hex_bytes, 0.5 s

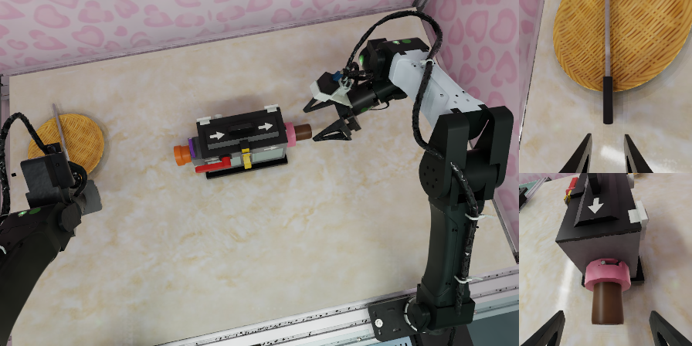R 123 685 314, -83 49 -27, -20 19 96, 78. L -398 708 154, -39 85 36, 90 26 36, 29. Camera 767, 0 96 28, 100 0 0

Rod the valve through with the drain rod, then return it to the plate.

8008008008008008002AB7F38019237FF8007ECB06
